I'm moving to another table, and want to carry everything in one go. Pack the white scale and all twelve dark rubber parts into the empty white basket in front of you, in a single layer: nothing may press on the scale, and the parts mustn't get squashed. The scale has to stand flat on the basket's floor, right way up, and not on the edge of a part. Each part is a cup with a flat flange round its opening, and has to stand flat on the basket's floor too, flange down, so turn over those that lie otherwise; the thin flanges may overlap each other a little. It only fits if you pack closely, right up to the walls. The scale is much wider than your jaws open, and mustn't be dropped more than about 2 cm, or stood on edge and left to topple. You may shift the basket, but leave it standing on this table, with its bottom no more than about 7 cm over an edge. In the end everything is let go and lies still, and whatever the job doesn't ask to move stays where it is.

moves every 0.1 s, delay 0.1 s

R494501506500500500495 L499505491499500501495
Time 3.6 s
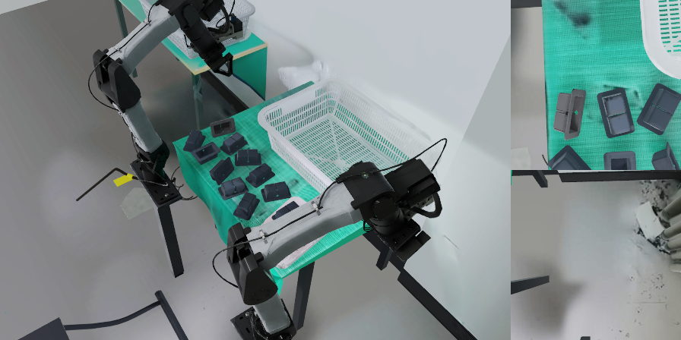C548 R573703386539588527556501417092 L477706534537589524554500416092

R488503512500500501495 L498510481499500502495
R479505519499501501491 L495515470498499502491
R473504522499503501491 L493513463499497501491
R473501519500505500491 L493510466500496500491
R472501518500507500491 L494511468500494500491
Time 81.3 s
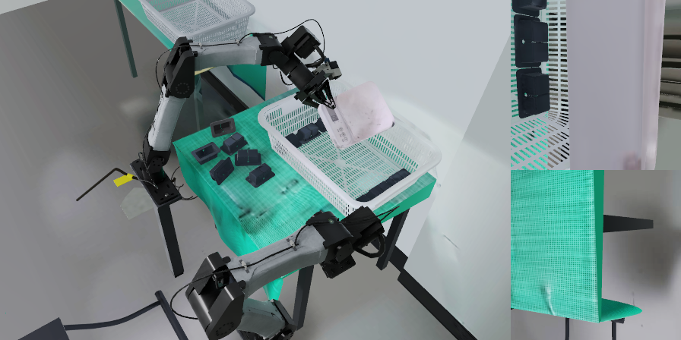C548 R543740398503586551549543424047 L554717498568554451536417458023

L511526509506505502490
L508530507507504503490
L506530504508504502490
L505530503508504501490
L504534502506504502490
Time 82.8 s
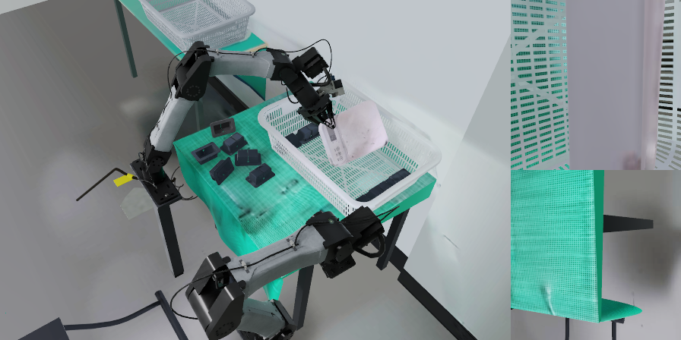C548 R543740398503586551549543424047 L557738503562569463542431441023

L500520495499504503490
L500518495498504503490
L500516495498504503490
L500515495498504503490
L500515495498504502490
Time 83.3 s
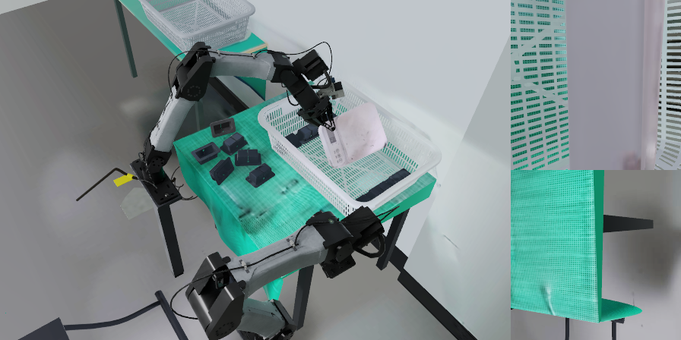C548 R543740398503586551549543424047 L557741503561570464542432440023

L500511496498503502490
L500505495497502501490
L500500496498502500490
L500498497
L500498498
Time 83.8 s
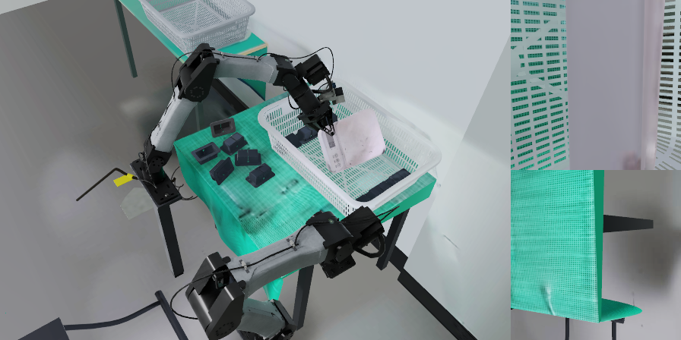C548 R543740398503586551549543424047 L557744502559571461542432440023

L501498499
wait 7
L501498501
L501498501
L501507500
L502516499502501500490
L502525497502502501490
L499535496503502504490
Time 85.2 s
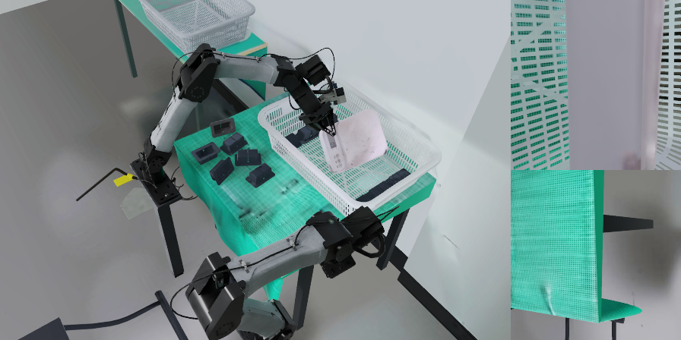C548 R543740398503586551549543424047 L558745501560570461540431439023

L496536497502502504490
L494532499502501504490
L494527502502500503490
L495523502
L495519502
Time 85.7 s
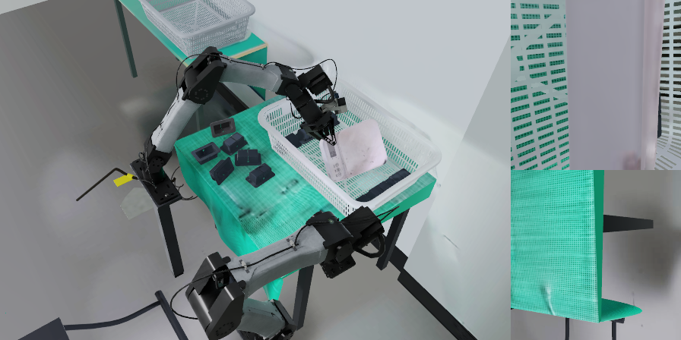C548 R543740398503586551549543424047 L559752500558571460539432438023

L493517502501499503490
L493516502501499503490
L494514502501499503490
L495513501501499503514
L495512501501499502510
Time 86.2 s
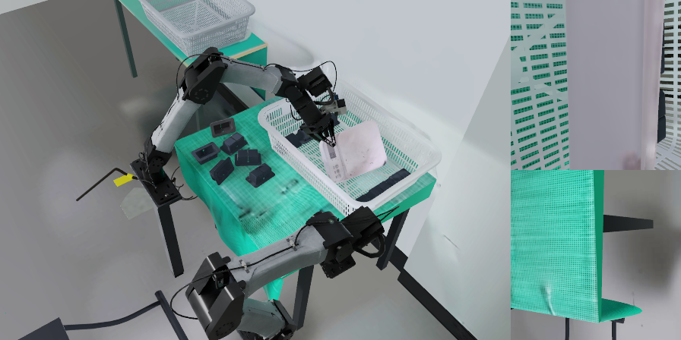C548 R543740398503586551549543424047 L558754500558571460539433437024

L494514504501499502515
L490518506501499504506
L486524509500499505511
L484529511500499505508
L483532512499498506512
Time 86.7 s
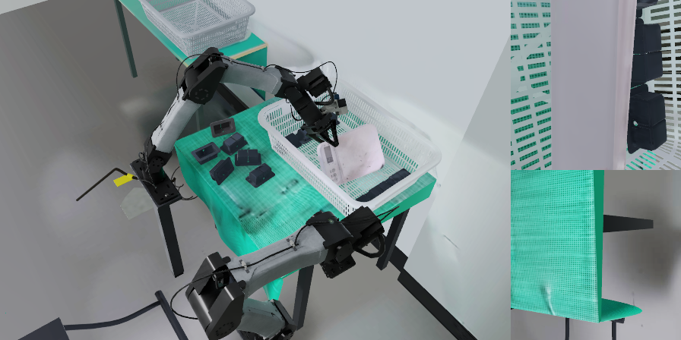C548 R543740398503586551549543424047 L559754500559570460536433436045

L483533512499498506509
L485534509499499506512
L485535508498499506508
L486532506498499506500
L487532505498499507508
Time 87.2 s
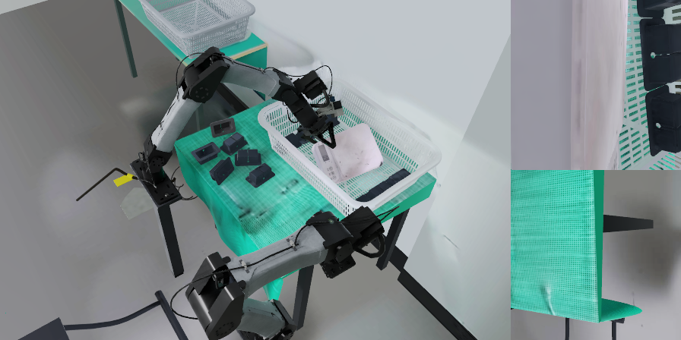C548 R543740398503586551549543424047 L557759504560570461536433435063

L487532503498499507508
L487532502498499506500
L488529502498499506500
L488529501498499506505
L489529501498499506505
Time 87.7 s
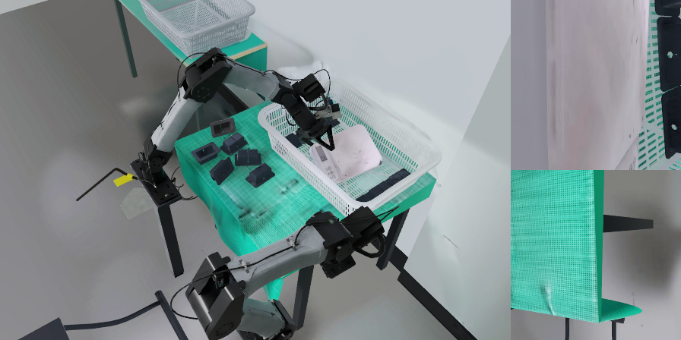C548 R543740398503586551549543424047 L556763505560570461537433435072

L488530501498499506500
L488528501498499506500
L489524501498499506500
L489521501498499506500
L490519501498499505500
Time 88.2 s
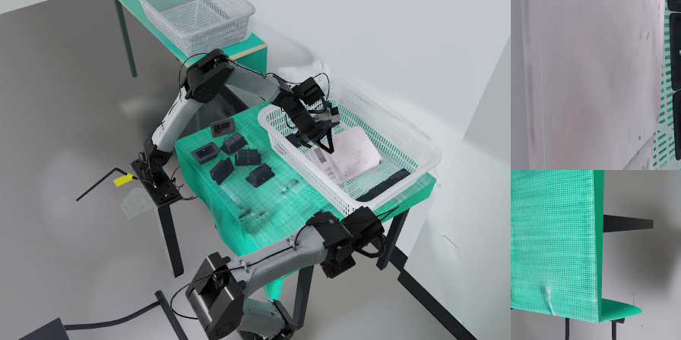C548 R543740398503586551549543424047 L556766505559571461537433436075

L490519501498499505500
L490519501498499505500
L491517501499499505500
L493511502499499503500
L496504502
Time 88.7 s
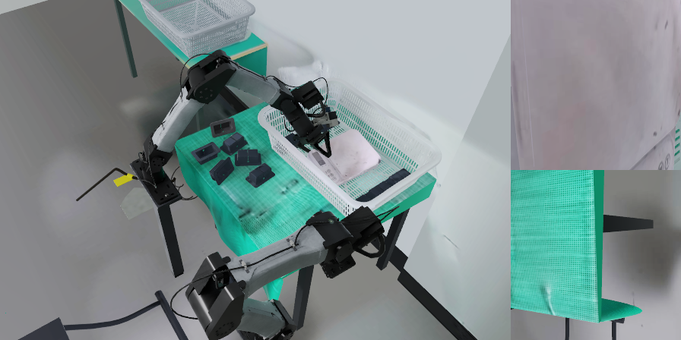C548 R543740398503586551549543424047 L554770505557572460539433437075

L499500502
L501498501
L501498501
L501498501
L501498501
L501498501
L501498501
L501498501
L501498501
L501498501
L499498503
L498498505
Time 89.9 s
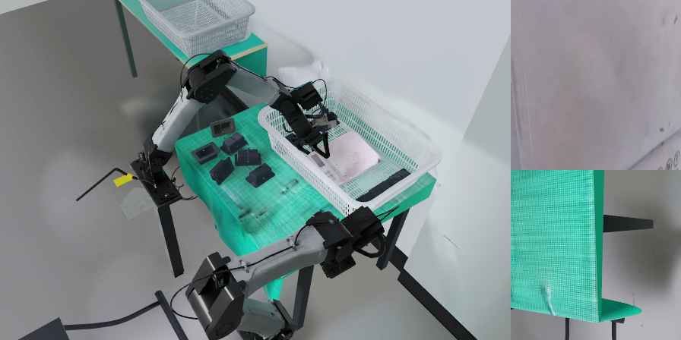C548 R543740398503586551549543424047 L553772505556572460540434437075

L497498507
L496498508
L494498508
L494498508
L491493510
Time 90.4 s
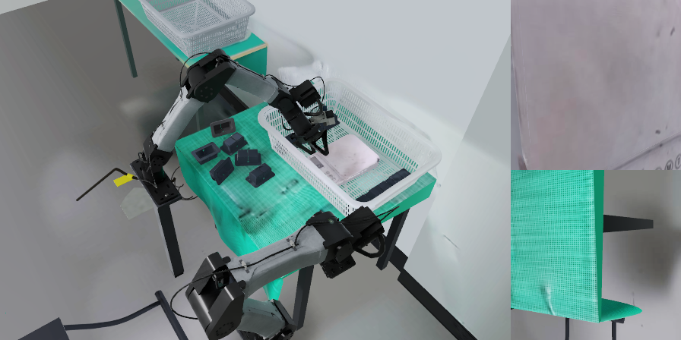C548 R543740398503586551549543424047 L552771508557572461541434437075

L489488512
L489473510
L493456509
L500444504509500498495
L505438502517498498495
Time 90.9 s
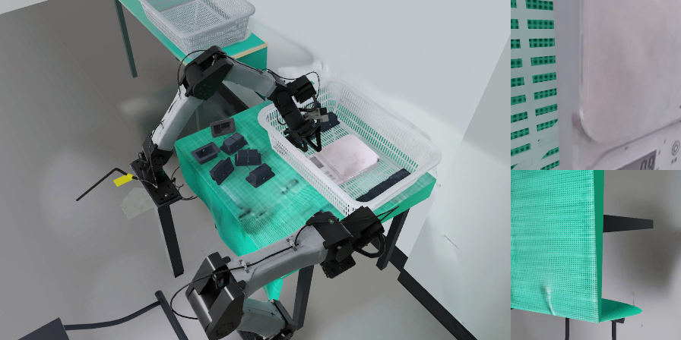C548 R543740398503586551549543424047 L547769512552575459545435439074

L504442499523496501491
L503449495526494504491
L501454495527493506491
L499455499527491507491
L499454502528490506491
